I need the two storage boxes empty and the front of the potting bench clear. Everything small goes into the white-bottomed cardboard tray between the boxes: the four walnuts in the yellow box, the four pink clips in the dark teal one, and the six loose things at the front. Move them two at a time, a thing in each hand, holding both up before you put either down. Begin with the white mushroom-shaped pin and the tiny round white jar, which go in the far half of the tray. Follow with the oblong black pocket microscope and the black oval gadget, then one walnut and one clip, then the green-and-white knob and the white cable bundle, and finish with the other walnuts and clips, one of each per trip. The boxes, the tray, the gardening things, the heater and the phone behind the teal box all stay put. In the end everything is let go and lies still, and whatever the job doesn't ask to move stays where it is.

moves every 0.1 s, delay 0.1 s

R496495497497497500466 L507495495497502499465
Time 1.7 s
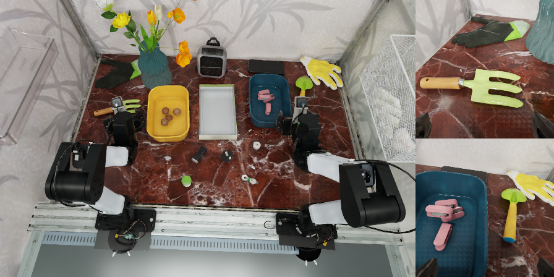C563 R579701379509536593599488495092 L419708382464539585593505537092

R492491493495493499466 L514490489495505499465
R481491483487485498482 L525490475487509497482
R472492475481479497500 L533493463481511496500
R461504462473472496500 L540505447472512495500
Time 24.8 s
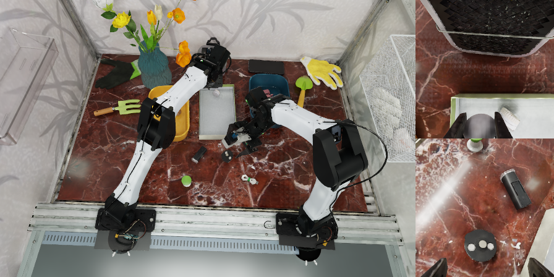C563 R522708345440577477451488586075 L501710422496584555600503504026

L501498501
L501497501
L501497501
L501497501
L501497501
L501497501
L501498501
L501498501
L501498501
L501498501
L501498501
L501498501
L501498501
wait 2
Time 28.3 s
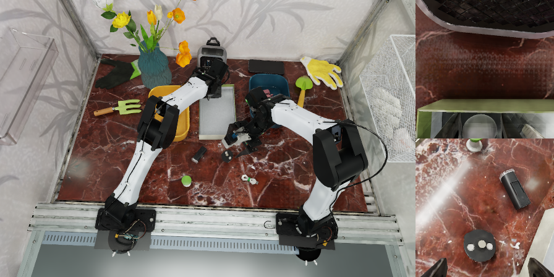C563 R522708346440577477451487586075 L501726422496584554600502504036

L497479499
L496464495497501501500
L496449491495502502500
L501431485495508501500
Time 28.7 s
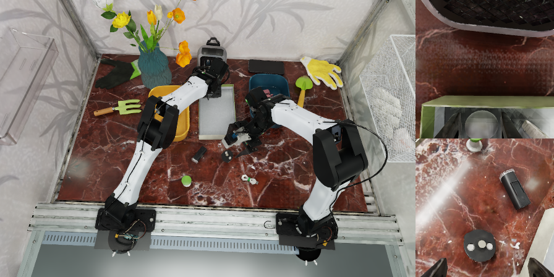C563 R522708346440577477451487586075 L500723421495584553600503505036

L504425477493514500500
L504443456493520500500
L506453441495523498500
L503472422493523499500
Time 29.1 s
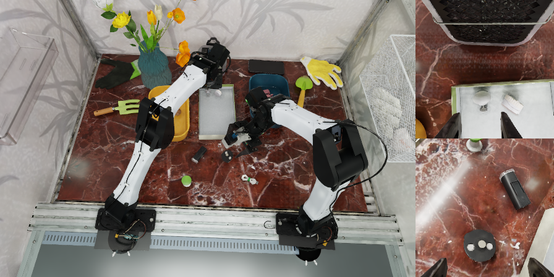C563 R522708346440577477451487586075 L500708415498587549600505496036

L509478424495524497500
L512486425495524497519
L509493424494523497519
L505496424493522497510
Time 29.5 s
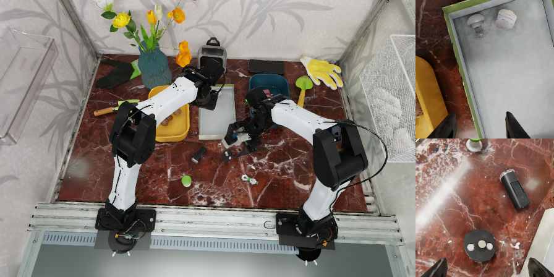C563 R522708346440577477451487586075 L497706389504592538597506476050

L503496425493522497500
L503495431494520497500
L502497436495519497500
L502499444495517497500
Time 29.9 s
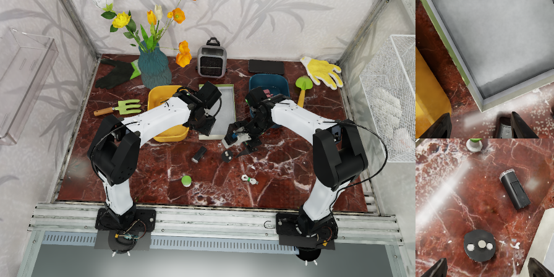C563 R522708346440577477451487586075 L494709365508596528591505458055

L500500449495515497500
L500499458496512497500
L500498464496511497500
L498494475498508498500
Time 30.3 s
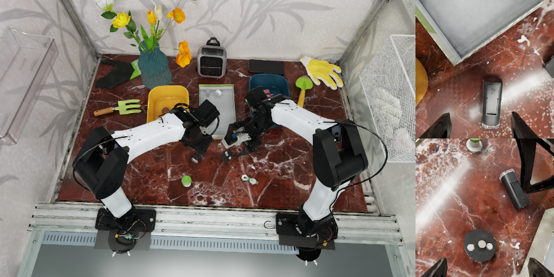C563 R522708346440577477451487586075 L492712349509597522584504447055

L497492483500505498500
L498491489500504498500
L500492492500503498500
L502492494500503497500
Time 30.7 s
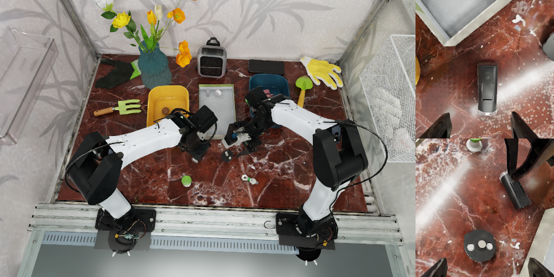C563 R522708346440577477451487586075 L490712345509597521583504444055

L502492494500503498500
L501492494500503498500
L501492495500503497500
L501493495499503498500
L501496495
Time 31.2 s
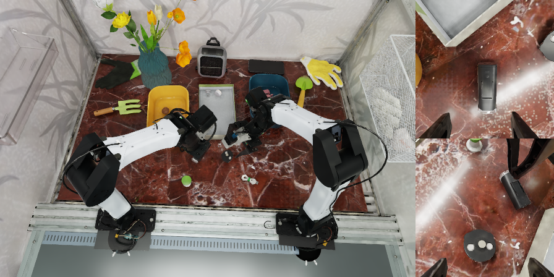C563 R522708346440577477451487586075 L490710345511597522582503444055

L500500496
L500500498
hold
hold
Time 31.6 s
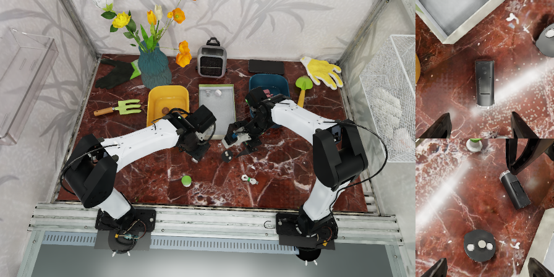C563 R522708346440577477451487586075 L490710344511597520582503442055

hold
L501499502
L501499502
R495507500501500500500 L507506507502502498500
R490514500502501500500 L513513511503504497500
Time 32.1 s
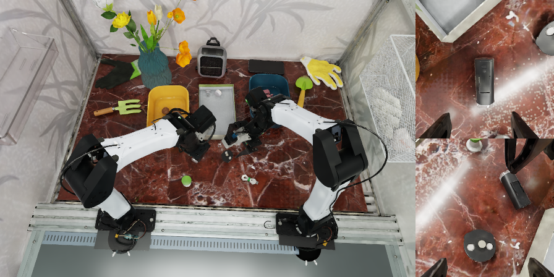C563 R522708346440577478451487586075 L490710344511597520581503442055

R490526500502501501500 L515525513503504496500
R492535502502501501500 L512538512503504497500
R496537503 L505542506501502499500
R498536503500501499500 L500539502500500501500
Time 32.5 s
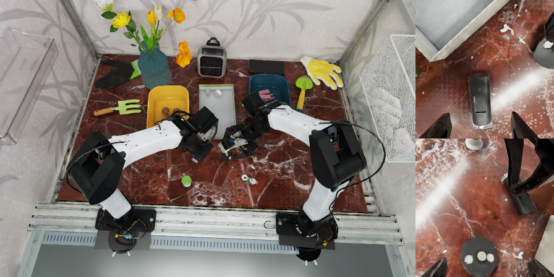C563 R519714345439577479450484585075 L493716346515596522579502439055

R500530499498501498500 L499528501500499501500
R502524498496501497500 L498522500499499501500
R503518497496501497500 L497517499
R503516497497501497500 L497514499
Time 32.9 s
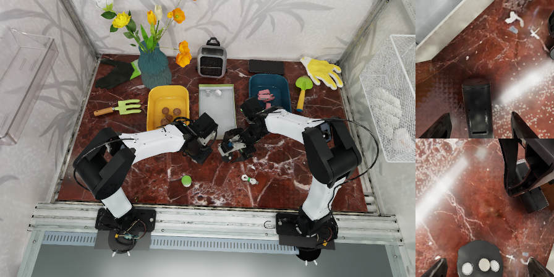C563 R519720345439576479450484585075 L493723346514597521579502439055

R503514498497501497500 L497512499
R503513497497501497500 L497511499
R502512498497501497500 L496512498
R502512498497501497500 L496510498
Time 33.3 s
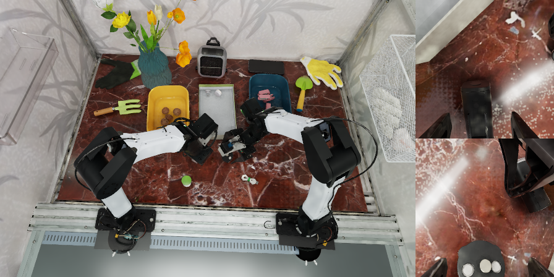C563 R519720344439577479450484585075 L493724346514597521579502439055

R503511498497501498500 L498506499
R502508499
R502504499 L500499502
hold
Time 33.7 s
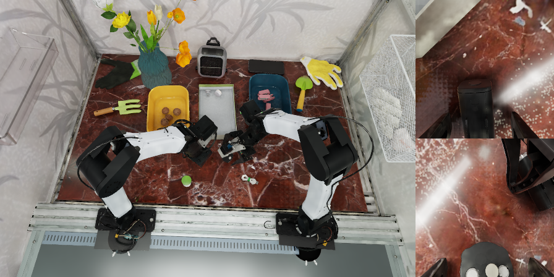C563 R519723344440577477451487586075 L492726345513597520579502439055

hold
hold
hold
R501500501500500500460 L499500501500500501460
R500499501500500500460 L499500501500500501460
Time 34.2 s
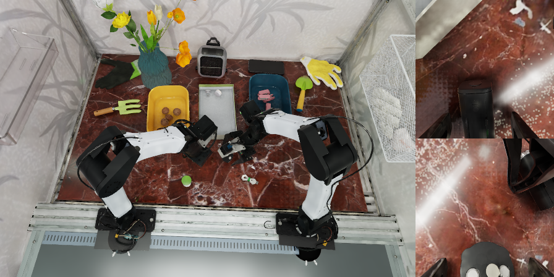C563 R519723344440577477451487586066 L492726345513597520579502439045

R500499501500500500460 L500500500500500500464
R500499500500500500460 L500500500500500500476
R500499501500500500460 L500500500500500500476
R500499500500500500460 L500500500500500500477
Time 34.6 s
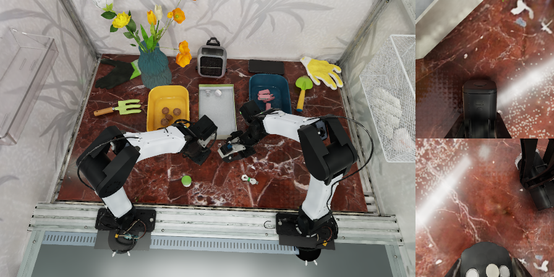C563 R519723344440577477451487586045 L492726345513597520579502439024

R500490500 L500491500
R500481500 L500482500
R501464499499503498490 L496466498499501501490
R502449500498506497490 L494452496498501501490
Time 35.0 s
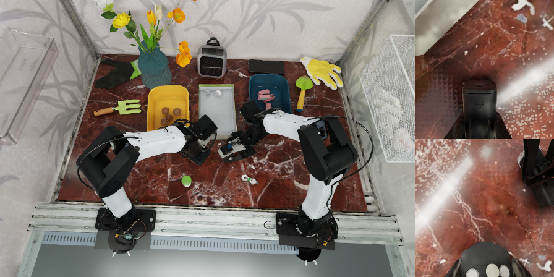C563 R520723343441577476451490586045 L492725345511598519579503439024

R495438519498517498490 L483448493499503499490
R488437537496528498490 L471451489500504498490
R480458558495534498490 L465465489500502499490
R475478570495536498490 L467477492501500500490
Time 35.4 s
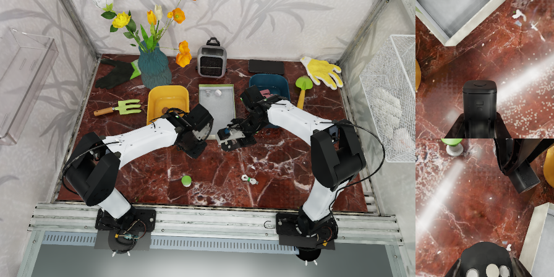C563 R517706351439578485465490593045 L487711346513597520580502440024

R475498575493536498490 L479491492
R476509577492536498490 L489497492
R477507573494533499490 L496497493500503500490
R478500570497530500490 L498496495501503499490
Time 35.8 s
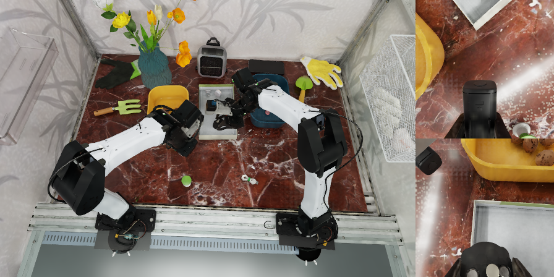C563 R509706371440580498497499600045 L481708345512597520581502441024

R480497561499526500490 L498496496
R482497554499522500490 L499495496
R485499544499518501490 L500494497
R487501537500515501490 L500496498
